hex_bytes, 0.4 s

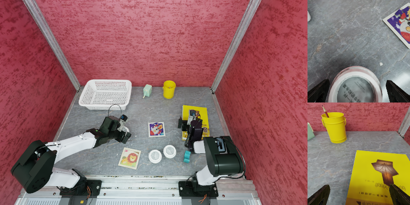R 233 781 502, 4 33 94, 100 -3 -3, 93. L -179 803 415, 33 79 52, 84 0 -54, 93. Camera 866, 1 78 63, 100 -1 0

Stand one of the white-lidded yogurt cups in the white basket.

80080080080080080000B80F8027FD7F58028001C6
